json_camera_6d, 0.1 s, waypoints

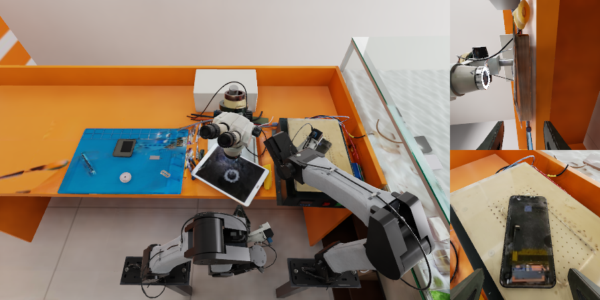R 269 27 813, 54 -15 83, 75 52 -40, 88. L 48 213 849, 4 -78 63, -6 62 78, 41. Camera 841, -1 -57 -82
{"right": {"position": [0.269, 0.027, 0.813], "rotation": [0.375, -0.839, -0.395, 0.753, 0.524, -0.399], "gripper": 0.088}, "left": {"position": [0.048, 0.213, 0.849], "rotation": [0.997, 0.073, 0.019, -0.061, 0.625, 0.779], "gripper": 0.041}}

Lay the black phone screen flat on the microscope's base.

{"right": {"position": [0.271, 0.024, 0.809], "rotation": [0.371, -0.832, -0.413, 0.752, 0.530, -0.393], "gripper": 0.089}, "left": {"position": [0.055, 0.206, 0.841], "rotation": [1.000, 0.021, -0.007, -0.007, 0.612, 0.791], "gripper": 0.040}}
